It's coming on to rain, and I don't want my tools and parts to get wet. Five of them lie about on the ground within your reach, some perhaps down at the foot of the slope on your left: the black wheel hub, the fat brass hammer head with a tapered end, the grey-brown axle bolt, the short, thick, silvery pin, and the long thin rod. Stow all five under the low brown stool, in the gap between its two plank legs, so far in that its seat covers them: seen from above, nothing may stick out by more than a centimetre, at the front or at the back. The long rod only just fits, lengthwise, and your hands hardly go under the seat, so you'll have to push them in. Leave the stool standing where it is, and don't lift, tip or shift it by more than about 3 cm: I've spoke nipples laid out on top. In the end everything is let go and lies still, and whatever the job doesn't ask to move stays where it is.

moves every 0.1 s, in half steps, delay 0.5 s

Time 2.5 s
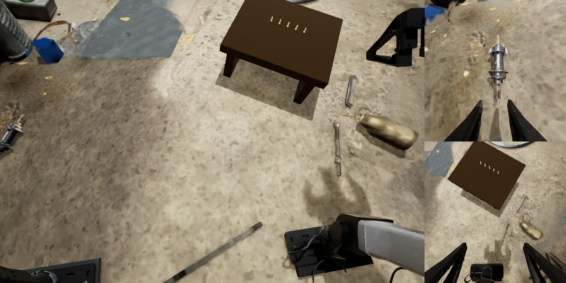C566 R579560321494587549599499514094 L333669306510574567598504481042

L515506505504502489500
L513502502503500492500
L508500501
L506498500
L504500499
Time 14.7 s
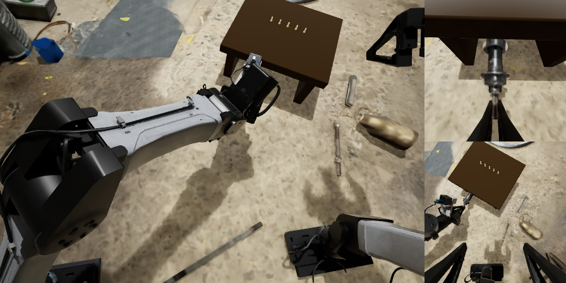C566 R579560321494587549599499514094 L531624341527568568593499464010

L500522500494506502523
L501508502496504501523
L498498504507504499517
L490506498513504500500
L480520489521502500500
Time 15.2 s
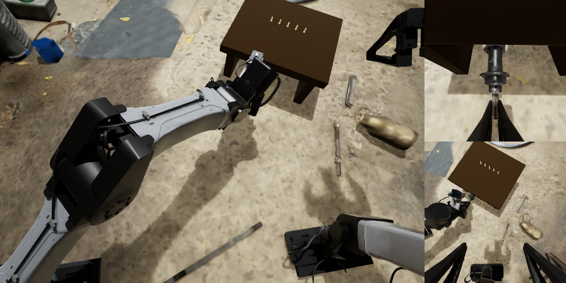C566 R579560321494587549599499514094 L533632349525570567593500464010

L480506483527502498500
L490478488536504490500
L499454493544504483500
L502456490545506482500
L502464487544506483500
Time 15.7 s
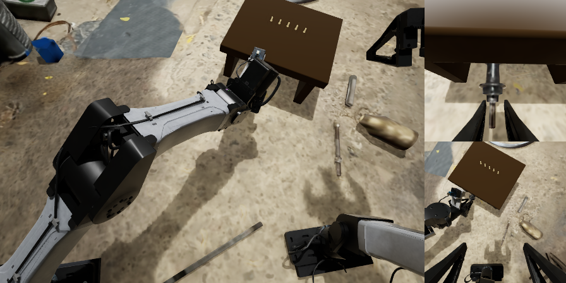C566 R579560321494587549599499514094 L534630351529563572593499464031

L501476486535506488500
L501486486526506491500
L501500486515506495500
L497520484504506505500
L494536484495506510500
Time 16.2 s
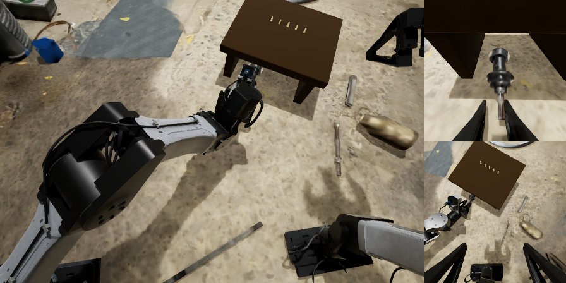C566 R579560321494587549599499514094 L531632350531544584594500465031

L493548480490506513500
L493554480489506515500
L492556478489506515500
L494548481490506513500
L498536486491504511500
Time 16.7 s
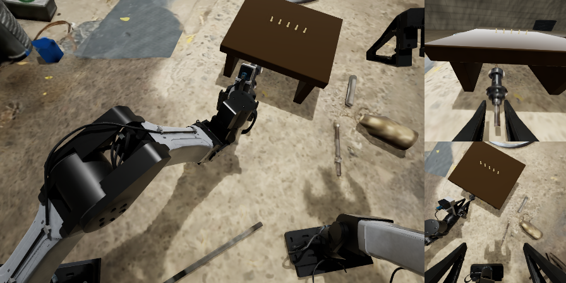C566 R579560321494587549599499514094 L533624351535524591594496465031

L501524492494504508500
L502518496495502504500
L500512497
L499508498
L500508500
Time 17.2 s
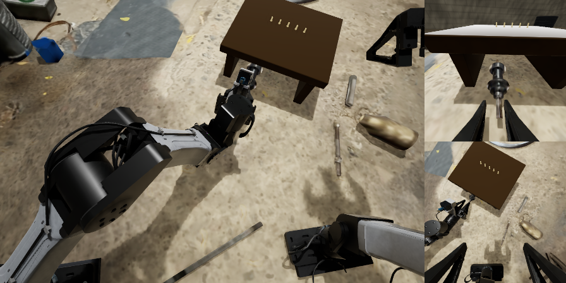C566 R579560321494587549599499514094 L531628349535527590593499464031

L500506500
L500504500
hold
hold
hold
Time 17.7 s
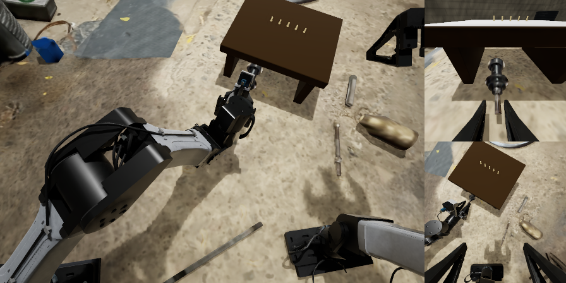C566 R579560321494587549599499514094 L532629348535529589593500463031

hold
L500496500502500499469
L500496500502500499469
L498498501500500500488
L498498501500500500491
L497498503500500500491
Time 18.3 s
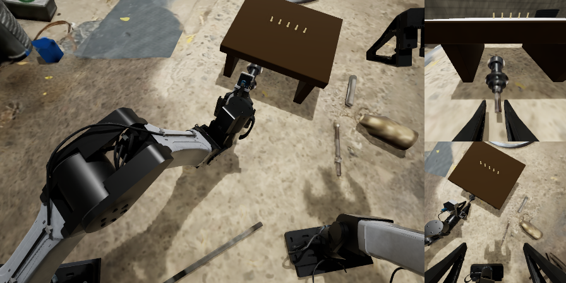C566 R579560321494587549599499514094 L532630348535530589593500463031

L498498501500500500491
L502498509
L506496513
L516496531
L526496546
L530496559
L522498563
L516498558
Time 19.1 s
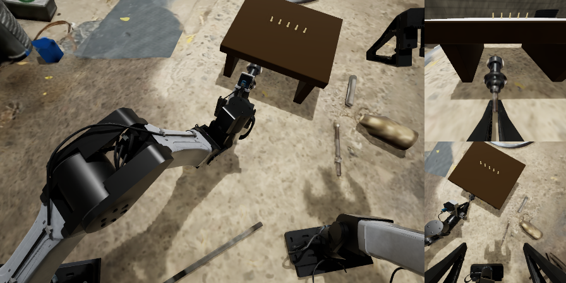C566 R579560321494587549599499514094 L532630348536530588593500462010

L510500552
L504500539
L502500530
L497498521
L496498517
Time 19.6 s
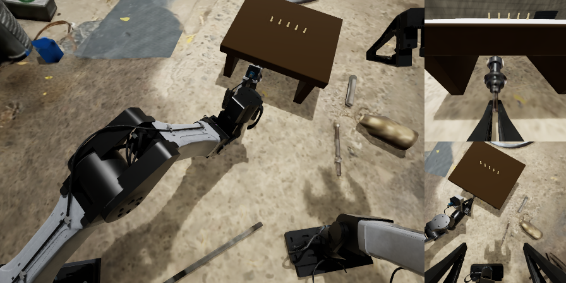C566 R579560321494587549599499514094 L538630357537529588592499462010

L493500514
L493498514
L493498514
L493500514
L492498512
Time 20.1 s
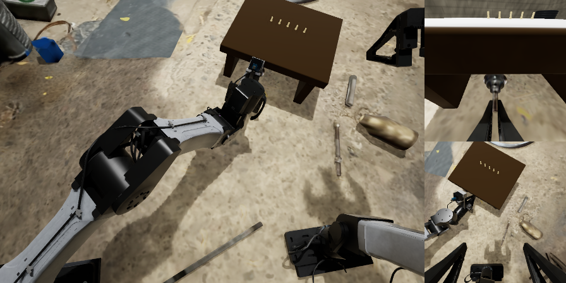C566 R579560321494587549599499514094 L540630361537530588592499462010

L494500508
L494500505
L495500504
L497500503
L497500503
